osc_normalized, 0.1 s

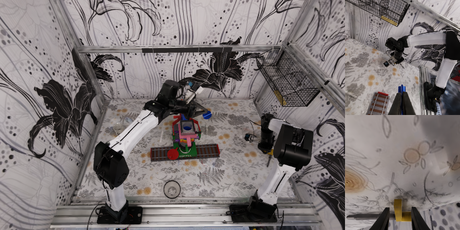R 321 -484 23, -12 -31 -94, 83 -56 8, 32. L 338 -81 361, 4 -96 -29, -90 -16 40, 3. Camera -129 58 897, 64 0 -77, -1 -100 -1

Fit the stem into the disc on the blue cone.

[-0.001, 0.000, -0.003, 0.000, 0.000, 0.000, 0.31, 0.000, 0.000, 0.000, 0.000, 0.000, 0.000, 1.00]
